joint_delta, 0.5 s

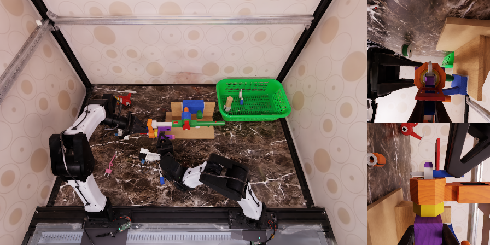R joints 71 121 53 64 50 -85, 321 84 126, 96 26 -5, 6 -3 100, 28. L joints 0 109 84 -68 59 -92, 348 163 158, -1 -86 -52, 100 3 -6, 11. Camera -89 -15 912, 53 0 -85, 0 -100 0

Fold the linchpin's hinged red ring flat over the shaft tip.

R500500500501500500496 L511497522444521539536
